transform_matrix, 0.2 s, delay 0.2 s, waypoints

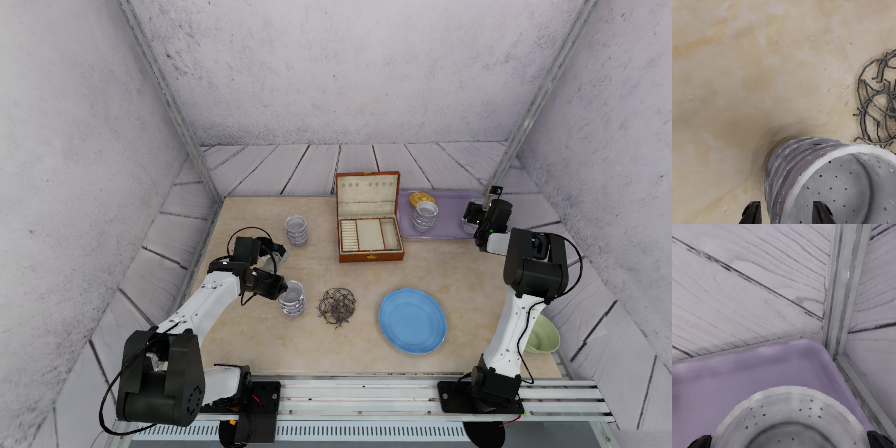R 580 -469 126, 92 -27 -28, -28 -96 0, 75. L 271 225 103, 33 -37 -87, -44 -87 21, 26. Camera -121 50 851, 65 1 -76, 0 -100 -1
right matrix: 0.272 -0.278 0.921 0.580 -0.078 -0.961 -0.267 -0.469 0.959 0.001 -0.283 0.126; gripper: 0.075
left matrix: 0.839 -0.435 0.328 0.271 -0.308 -0.875 -0.373 0.225 0.449 0.212 -0.868 0.103; gripper: 0.026

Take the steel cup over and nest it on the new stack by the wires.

right matrix: 0.266 -0.274 0.924 0.557 -0.078 -0.962 -0.263 -0.461 0.961 -0.002 -0.277 0.178; gripper: 0.064
left matrix: 0.842 -0.432 0.324 0.285 -0.306 -0.876 -0.372 0.187 0.445 0.214 -0.870 0.160
